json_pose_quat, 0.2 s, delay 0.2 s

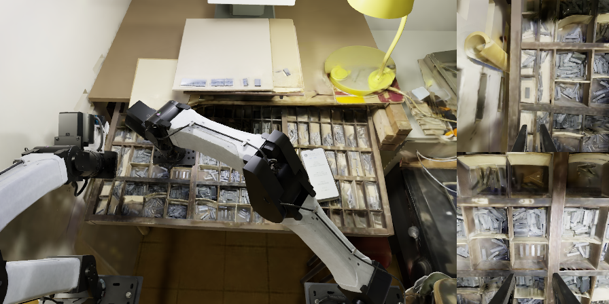R 333 130 71, 33 1 -94, 0 -100 -1, 39. L 298 320 91, 51 11 -85, 3 -99 -11, 15. Camera -104 -12 736, 58 1 -82, 3 -100 1
{"right": {"position": [0.333, 0.130, 0.071], "rotation": [0.004, -0.986, 0.000, -0.167], "gripper": 0.039}, "left": {"position": [0.298, 0.320, 0.091], "rotation": [0.058, -0.962, -0.001, -0.266], "gripper": 0.015}}

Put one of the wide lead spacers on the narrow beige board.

{"right": {"position": [0.336, 0.132, 0.053], "rotation": [-0.004, -0.988, -0.001, -0.157], "gripper": 0.038}, "left": {"position": [0.310, 0.328, 0.069], "rotation": [0.061, -0.958, 0.002, -0.281]}}
